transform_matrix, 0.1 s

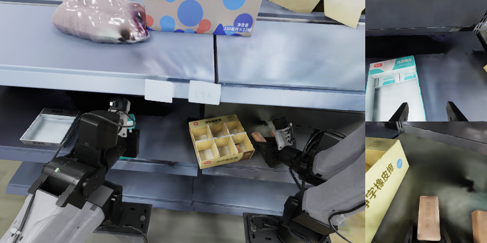R 273 -213 13, 75 43 -50, 50 -87 -1, 38. L 201 211 113, 83 -4 -55, -5 -100 0, 49. Camera -125 41 574, 64 3 -77, 8 -100 2
right matrix: 0.436 0.497 0.750 0.273 0.241 -0.868 0.434 -0.213 0.867 -0.009 -0.498 0.013; gripper: 0.038
left matrix: 0.549 -0.048 0.834 0.201 -0.026 -0.999 -0.040 0.211 0.835 0.001 -0.550 0.113; gripper: 0.049

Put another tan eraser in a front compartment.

right matrix: 0.441 0.500 0.745 0.276 0.232 -0.866 0.444 -0.214 0.867 -0.023 -0.498 0.014; gripper: 0.037
left matrix: 0.549 -0.048 0.834 0.202 -0.026 -0.999 -0.040 0.211 0.835 0.001 -0.550 0.113; gripper: 0.050
